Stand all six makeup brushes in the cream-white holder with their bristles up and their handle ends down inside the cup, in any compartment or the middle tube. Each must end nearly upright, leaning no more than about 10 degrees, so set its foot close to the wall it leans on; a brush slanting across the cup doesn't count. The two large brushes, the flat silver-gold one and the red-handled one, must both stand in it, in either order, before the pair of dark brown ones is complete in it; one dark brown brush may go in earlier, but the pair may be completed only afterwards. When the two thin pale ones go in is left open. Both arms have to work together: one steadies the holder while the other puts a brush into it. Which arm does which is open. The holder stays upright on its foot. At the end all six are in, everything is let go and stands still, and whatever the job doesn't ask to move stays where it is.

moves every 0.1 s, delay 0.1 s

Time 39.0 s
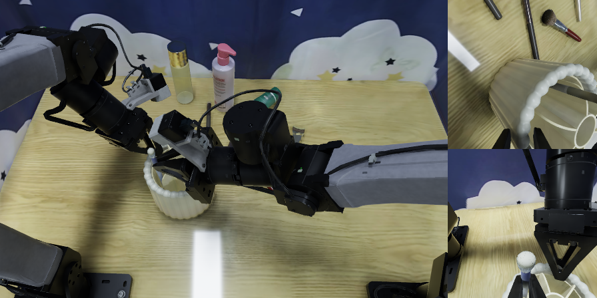C559 R474612310407531521521495598008 L470627327552584488569450448024

R497516501
R497517501
R497516501
R497513501
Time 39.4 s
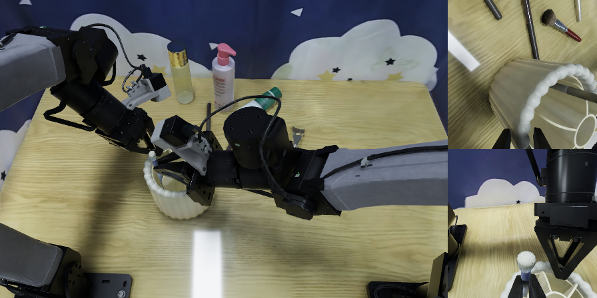C559 R474615310407531521521495598008 L470627327552584488569450448024

R497511501
R497509501
R497508501
R498509500
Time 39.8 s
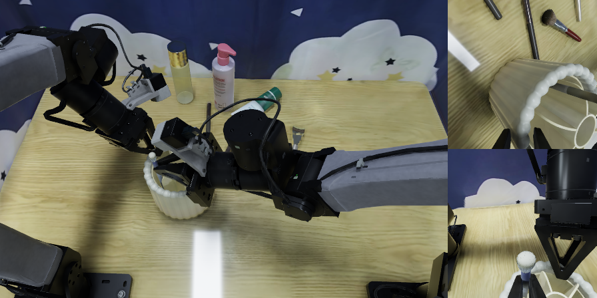C559 R474616310407530521521495598008 L470627327552584488569450448024

R498510500
R498509500
R499506500
hold
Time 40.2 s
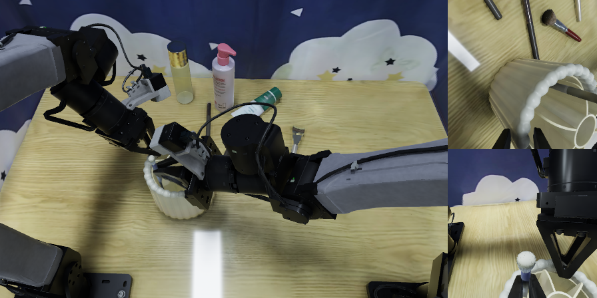C559 R473618310408531522522494597008 L470627327552584488569450448024

hold
hold
R500500500499500500516
R500500499499500500516
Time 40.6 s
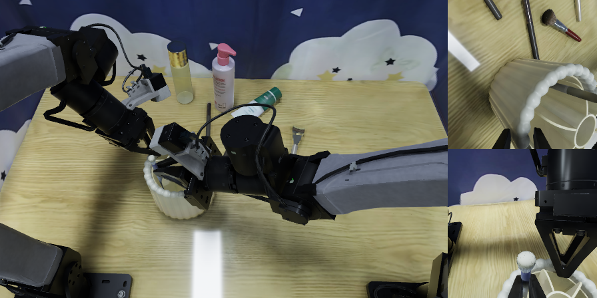C559 R473618310408531523523493597010 L470627327552584488569450448024

R500500500499500500511
hold
hold
hold
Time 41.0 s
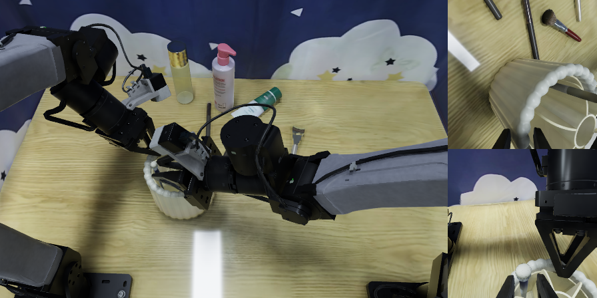C559 R473618310408531523522493597023 L470627327552584488569450448024

R506497498
R512494497
R523487494
R532477493
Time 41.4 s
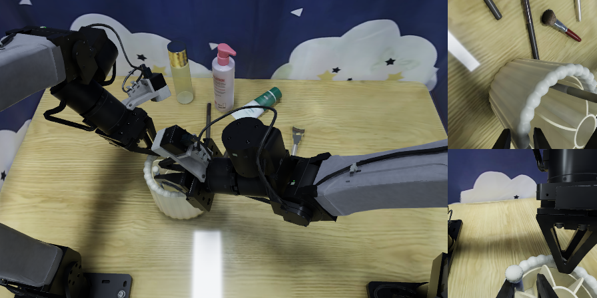C559 R475619309408532523522494597023 L470627327552584488569450448024

R533473498496504499500
R530474503492509497500
R525483509486514494506
R523492514481518491506
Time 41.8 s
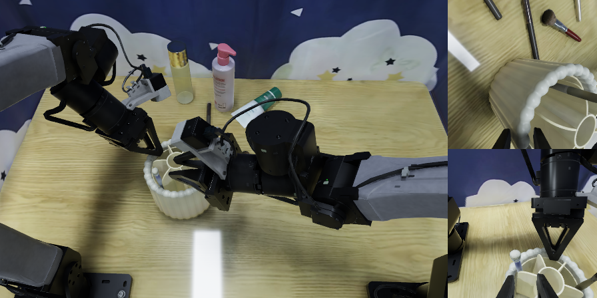C559 R483611307409531526525495597025 L470627327552584488569450448024

R519492520479521491500
R517488524479522492500
R518487525480523493500
R520488526479524493500
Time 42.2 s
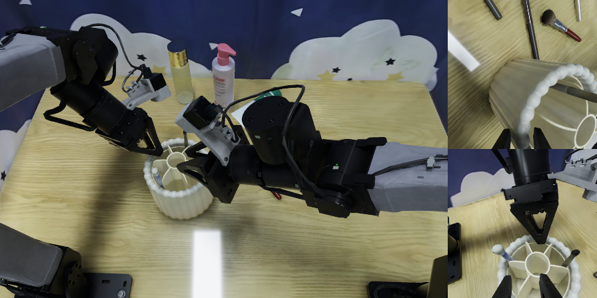C559 R486610312417544533541509591029 L470627327552584488569450448024

R521492525479524493500
R522496524479524492500
R522502523478524491500
R523507522478525490500
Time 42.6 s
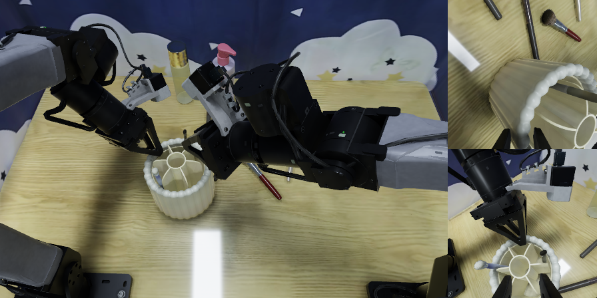C559 R488605319426554541559521578029 L470627327552584488569450448024

R524510520478525489500
R525509518478525489500
R524508517479525489500
R524509515479526489500
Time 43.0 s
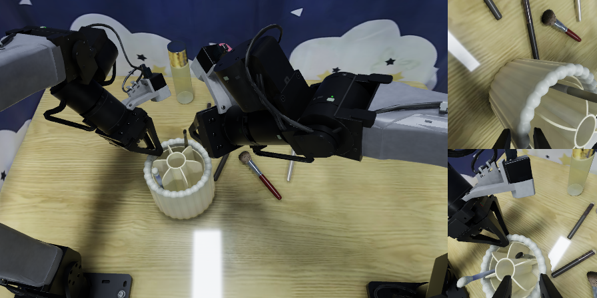C559 R491606326441568544577530556029 L470627327552584488569450448024

R524510513480526488500
R524512512480526487500
R524513511481527487500
R526513510481527487500
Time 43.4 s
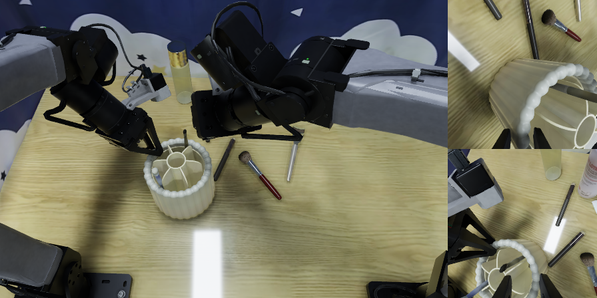C559 R492608330456580542589531533029 L470627327552584488569450448024

R529515509482528487500
R532515509482528487500
R537517510482528488500
R540519511482528489500
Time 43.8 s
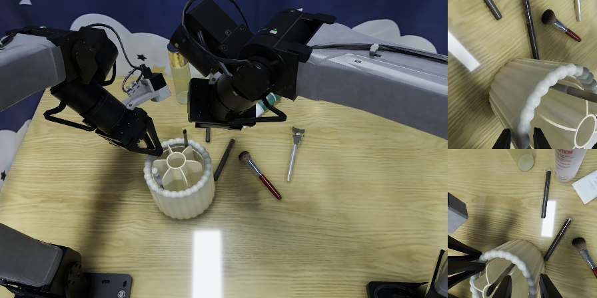C559 R495612335471588537596528507029 L470627327552584488569450448024

R544525512481527490500
R544529513480526493500
R538534513478522495500
R530536512478518498500
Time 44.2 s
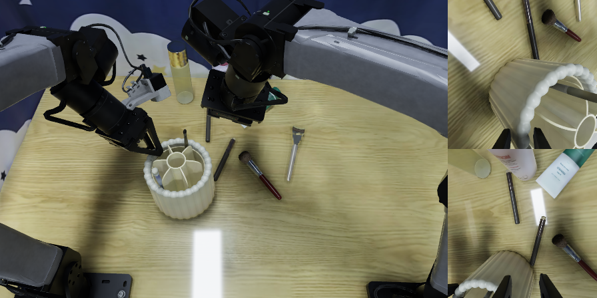C559 R503619342483594531596523482029 L470627327552584488569450448024

R520528505481512500500
R511524501482508500500
R505518500483506500500
R501517501484505500500
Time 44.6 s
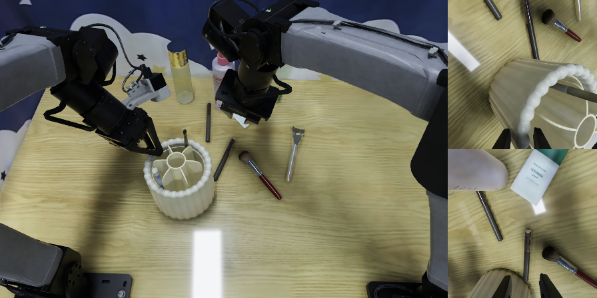C559 R508629348485597520592521468029 L470627327552584488569450448024

R504517498484504499500
R509511494487504497500
R511508492489503497500
R511507490491503497500
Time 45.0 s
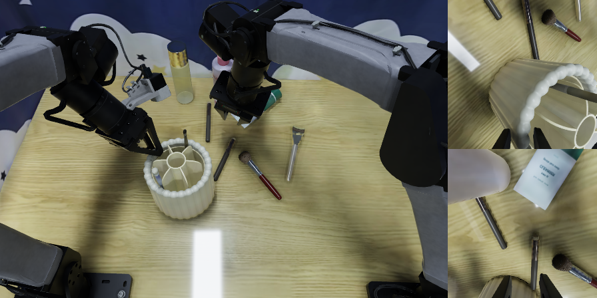C559 R505634351484598513591520465029 L470627327552584489569450448024

R511509490492503497500
R510511491492503497500
R510514491492503497500
R511517490492502496500
R511517491492502496500
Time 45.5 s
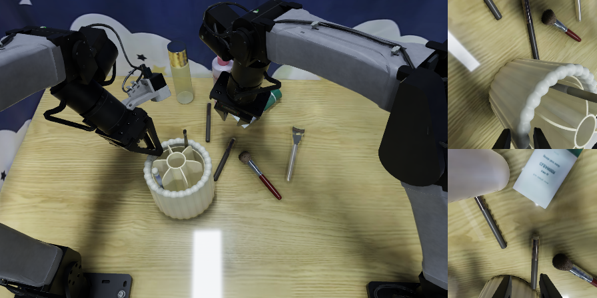C559 R505634351484598512591520464029 L470627327552584489569450448024

R510515492493502496500
R510511492493502497500
R510510492493503497500
R510509492493503497500
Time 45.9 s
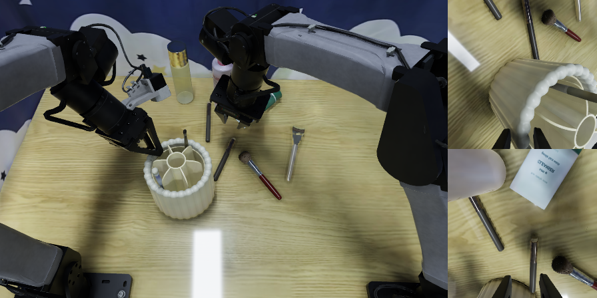C559 R505636350484598511591519464029 L470627327552584489569450448024

R510509492493502497500
R510508492494502497500
R509506493495502497500
R508503493496501497500
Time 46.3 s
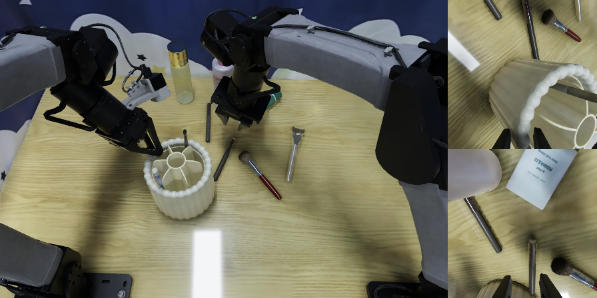C559 R506638350485598509591518462029 L470627327552584489569450448024

R505501495497500498500
R503500496
hold
hold
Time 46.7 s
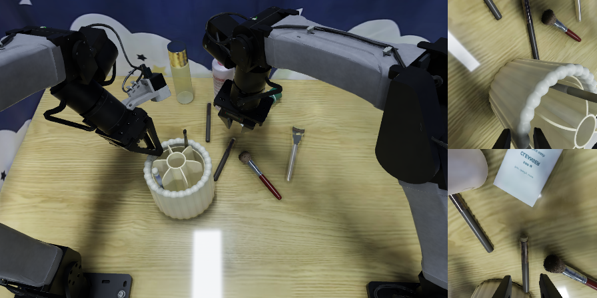C559 R508639348487599506591514461029 L470627327552584489569450448024

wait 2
R499499501
R499499501
R499499501
R499499501
R499499501
hold
R491508510504499503500
R485516518507499506500
R484517518507499506500
R488524514505499504500
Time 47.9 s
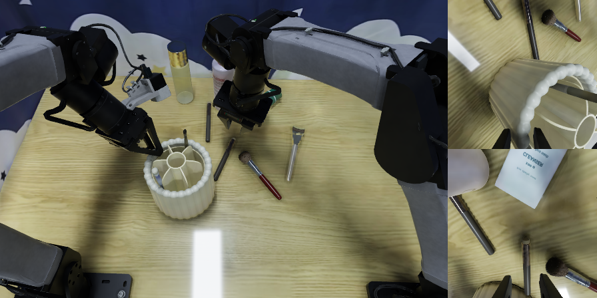C559 R507641350486599507591516461029 L470627327552584489569450448024

R491524509503499503500
R493523507503499502500
R494521505502499501500
R495517504
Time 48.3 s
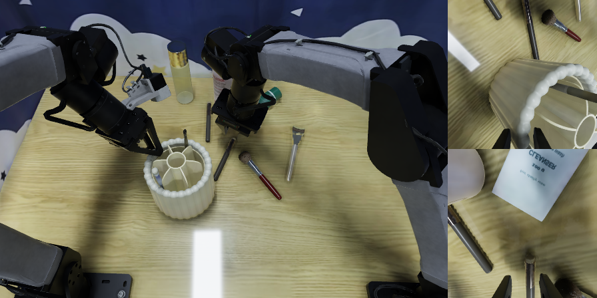C559 R506648351485599508591517462029 L470627327552584489569450448024

R495515503501499501500
R496512502
R497510501
R499508499500499500500
